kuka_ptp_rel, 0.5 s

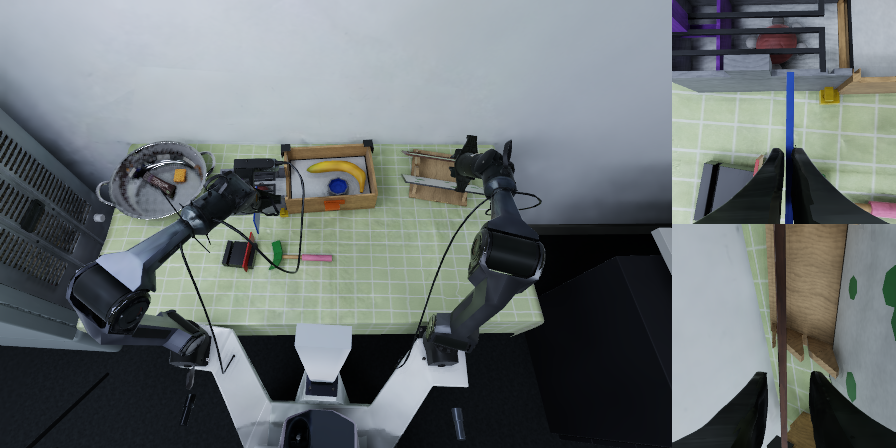R joints -16 97 -70 25 31 64, 445 -372 168, 64 5 -77, -76 14 -63, 21. L joints -34 82 -64 18 55 -45, 306 155 187, 43 3 -90, 5 -100 -1, 4. Camera -142 -29 938, 46 -2 -89, 0 -100 2

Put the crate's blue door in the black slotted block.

R: GRIP(20.4)
L: PTP_REL {A1 8.85, A2 -11.66, A3 13.87, A4 -6.26, A5 -5.51, A6 15.58}
L: GRIP(0.0)
